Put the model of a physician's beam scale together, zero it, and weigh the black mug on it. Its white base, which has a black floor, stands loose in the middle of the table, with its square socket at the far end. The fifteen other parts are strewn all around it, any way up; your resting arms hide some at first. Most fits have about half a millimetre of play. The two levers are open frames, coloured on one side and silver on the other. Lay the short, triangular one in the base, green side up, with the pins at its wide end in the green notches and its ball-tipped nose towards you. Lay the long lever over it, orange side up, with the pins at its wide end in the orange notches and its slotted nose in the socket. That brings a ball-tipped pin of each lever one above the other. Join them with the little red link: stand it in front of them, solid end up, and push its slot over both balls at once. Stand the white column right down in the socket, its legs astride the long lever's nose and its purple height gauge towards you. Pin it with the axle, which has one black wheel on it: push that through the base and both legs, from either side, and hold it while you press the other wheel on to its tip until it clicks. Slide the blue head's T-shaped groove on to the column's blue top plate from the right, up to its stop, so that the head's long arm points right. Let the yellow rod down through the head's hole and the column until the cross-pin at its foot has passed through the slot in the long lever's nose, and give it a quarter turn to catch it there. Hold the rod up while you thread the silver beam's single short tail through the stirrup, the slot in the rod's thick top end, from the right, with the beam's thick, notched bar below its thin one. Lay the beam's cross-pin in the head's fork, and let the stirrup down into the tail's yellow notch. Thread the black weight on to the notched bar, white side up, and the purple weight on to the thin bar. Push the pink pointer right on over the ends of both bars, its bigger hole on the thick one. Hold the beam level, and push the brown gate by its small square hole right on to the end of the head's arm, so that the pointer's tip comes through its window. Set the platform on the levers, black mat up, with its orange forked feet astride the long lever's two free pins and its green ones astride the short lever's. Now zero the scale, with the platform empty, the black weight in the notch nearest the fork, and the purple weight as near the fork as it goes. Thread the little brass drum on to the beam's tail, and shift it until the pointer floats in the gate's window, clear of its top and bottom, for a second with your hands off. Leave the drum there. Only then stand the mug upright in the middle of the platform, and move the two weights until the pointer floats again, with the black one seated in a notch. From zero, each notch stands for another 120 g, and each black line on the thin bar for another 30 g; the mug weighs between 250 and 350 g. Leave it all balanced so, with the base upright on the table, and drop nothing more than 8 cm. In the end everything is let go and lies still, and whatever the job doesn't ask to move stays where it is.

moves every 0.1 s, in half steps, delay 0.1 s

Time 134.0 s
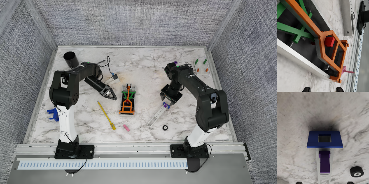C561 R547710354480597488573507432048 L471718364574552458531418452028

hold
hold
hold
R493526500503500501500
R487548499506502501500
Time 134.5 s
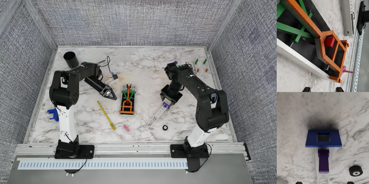C561 R547710353480597487573506432048 L471718364574552458531418452028

R488548500508502502500
R484542505508502502500
R483536514511504502500
R484528513508504502500
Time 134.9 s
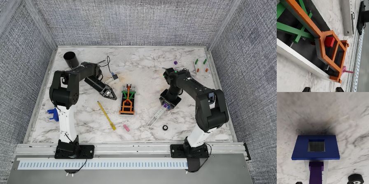C561 R546717350481597486574505433048 L471718364574552458531418452028

R487526509506504501500
R489524509506504501500
R493520507
R493516507
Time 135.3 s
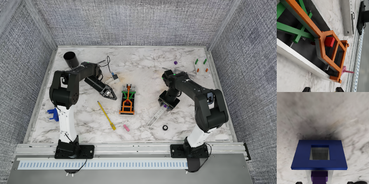C561 R545720350480597488574506433048 L471718364574552458531418452028

R494510509
R494508509
R495508508
R495506508
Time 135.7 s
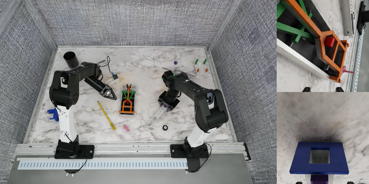C561 R545721350480597488574507433048 L471718364574552458531418452028

R494514506
R493520504
R495522503
R495516503
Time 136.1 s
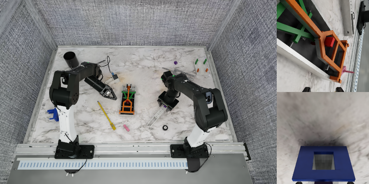C561 R544723351480597489573507432048 L471718364574552458531418452028

R497512502
R497514499
R498516497
R498514497
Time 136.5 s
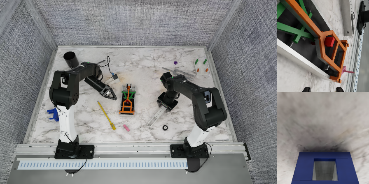C561 R544725350480597489573507432048 L471718364574552458531418452028

R497510499
R498504501
hold
hold
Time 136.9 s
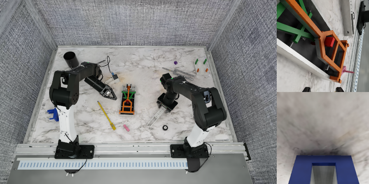C561 R544726350480597489573508432048 L471718364574552458531418452028

hold
R500502500500500500460
R500502500500500500460
R500502500500500500472
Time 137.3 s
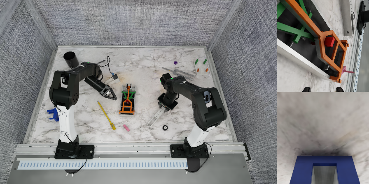C561 R544726350480597490573508432027 L471718364574552458531418452028

R502502499499500498475
R502502499499500498475
R502502499500500500475
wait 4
R505474497500500496490 L502484529497488499500
R509446492497502492490 L506468561496478500500
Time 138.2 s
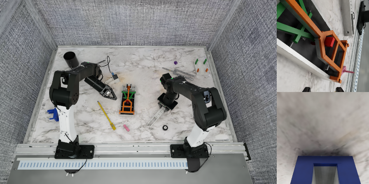C561 R544726350480597490573508432026 L471718364574552458531418452028

R496404505510498486490 L507448600497466499500
R480366525527492483490 L509438625498458497500
R464336544546488480490 L503450615492460495500
R464326552555486479490 L499468598491464497500
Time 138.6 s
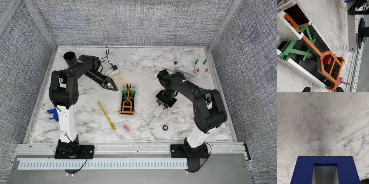C561 R540715352485599494576508435026 L472709377578554469537420453028

R460334559565486472490 L499490560488476496500
R454344568572484468490 L498502534491484497500
R440360577583482466490 L498506523492490495500
R430370588590482466490 L498508523497492495500
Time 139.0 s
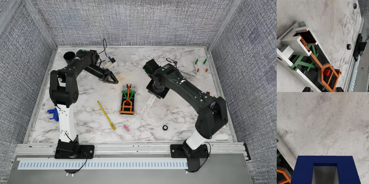C561 R527691360493597525585519451026 L472706383581554475542419459028

R425394594594482465490 L497508521498494494500
R417404604600482467490 L497508521500494496500
R411402605604480469490 L498506518500494496500
R403392608606478472490 L499502513
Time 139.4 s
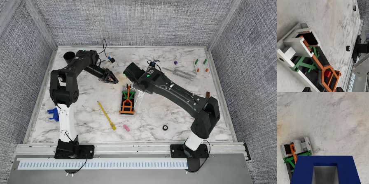C561 R512680368501580560594519473026 L472707385582552476542418462028

R409390602604480476490 L501498509
R417396592599482477490 L502498503
R435418576586488478490
R445432562574492481490
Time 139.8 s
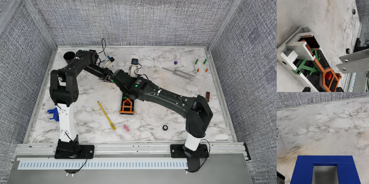C561 R496674379497550587599511497027 L472706386583551478541417462028

R466458543553498490490
R483478530537502495490
R496470519525504503490
R500460514520506506490
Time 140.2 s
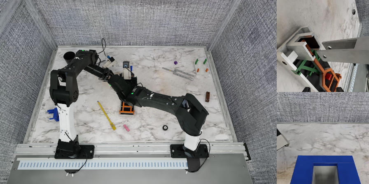C561 R491678384496533594600500504027 L472706386583551478541417462028

R500450512518506510490
R504452509515506509490
R503456508514506507490
R504460507513506509490
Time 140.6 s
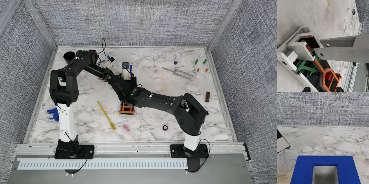C561 R490677384496530595600500504027 L472706386583551478541417462028

R504464507512506507490
R503470505509504506490
R502476503506502506490
R501482502
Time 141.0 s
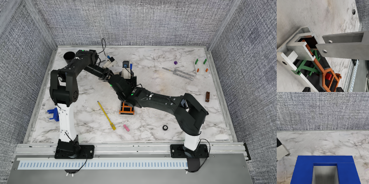C561 R490674385498526597600501502027 L472706386583551478541417462028

R500486500
R502488499
R502490499
R502490499
R500490500
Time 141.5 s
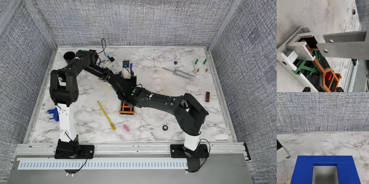C561 R490674385498525597600502502027 L472707386583551478541417462028

R499492498
R499496498
hold
hold
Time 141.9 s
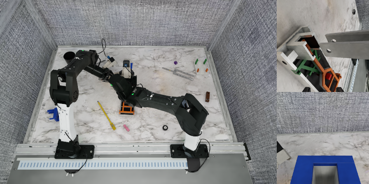C561 R491673385497524597600503502027 L472707386583551478541417462028

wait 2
R497506499
R497514499501498502490
R497520499
R497526499
R499534498
R501536497
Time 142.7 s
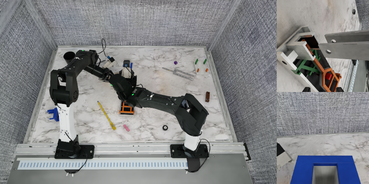C561 R490672385497523597600505502027 L472707386583551478541417462028

R500538496497498495490
R501536497496498493490
R499536498496498493490
R499534498497498495490
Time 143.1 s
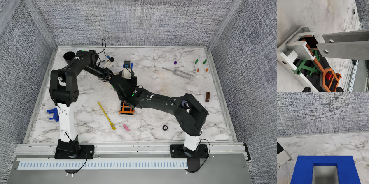C561 R491673385497522597600506502027 L472707386583551478541417462028

R499536498497498495490
R498538497496498493490
R499538498496498493490
R499538498496498493490
R499538498496498493490
R499540498496498493490
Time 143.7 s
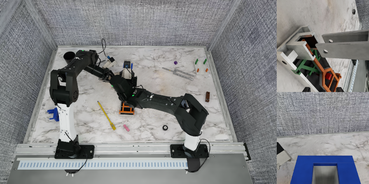C561 R491673385497522597600506502027 L472707386583551478541417462028

R499538498496498493490
R499538498496498493490
R497534499496498493490
R496526500497498495490
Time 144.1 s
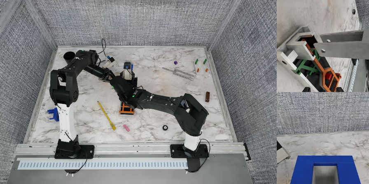C561 R491675385497523597600505502027 L472707386583551478541417462028

R494520502
R496516500
R497508499
hold
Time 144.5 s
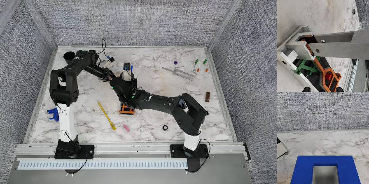C561 R491678385497524597600503503027 L472707386583551478541417462028

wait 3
R500502500
hold
hold
R500504500
R500504500
R500506500
R500506500
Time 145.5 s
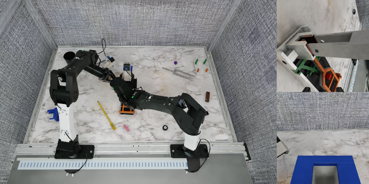C561 R491679385497524597600503503027 L472707386583551478541417462028

R500504500
hold
R500502500
hold
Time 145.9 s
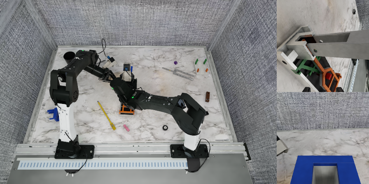C561 R491679385497524597600503503027 L472707386583551478541417462028

R500504500
R500504500
hold
R500504500
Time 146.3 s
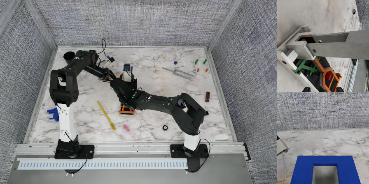C561 R491680385496524597600503503027 L472707386583551478541417462028

R498504501
R498506501
R498510501
R500514500
R500514500
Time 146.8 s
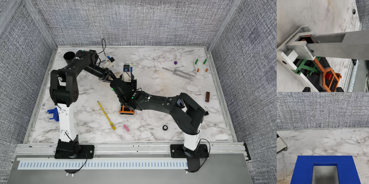C561 R490681385496524597600503503027 L472707386583551478541417462028

R500514500
R500514500
R502514499
R500510500
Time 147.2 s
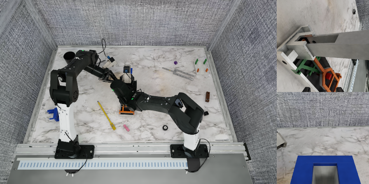C561 R490684385496524597600503503027 L472707386583551478541417462028

R500506500
hold
hold
hold
